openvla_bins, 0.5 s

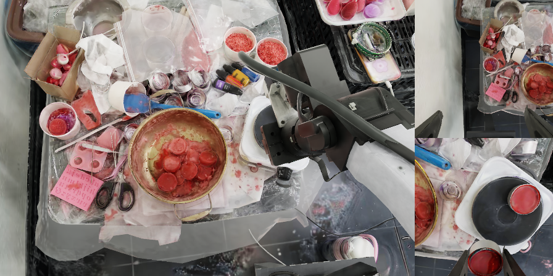R 126 8 605, -12 10 99, 95 -28 14, 36. L -300 -35 373, -7 -19 98, 100 -8 6, 92. Camera 678, 5 -30 -95

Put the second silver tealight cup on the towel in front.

115 180 135 128 118 96 87 128 128 128 128 128 128 255
